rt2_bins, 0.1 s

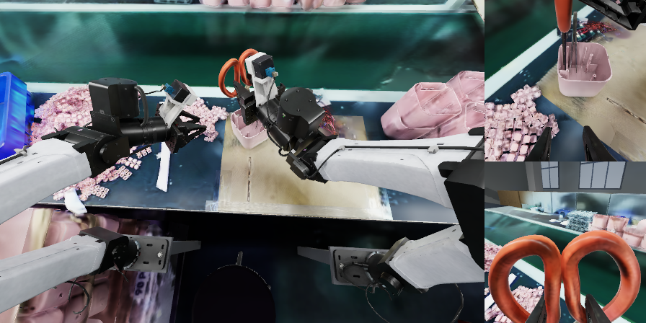R 391 29 202, 81 58 -4, 58 -81 1, 37. L 313 141 135, 50 -66 -56, -80 -61 1, 32. Camera 48 3 565, 36 5 -93, 5 -100 -3

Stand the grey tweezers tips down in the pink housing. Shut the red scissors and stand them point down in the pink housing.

0 128 128 125 128 128 128 255 128 128 128 128 128 128 169
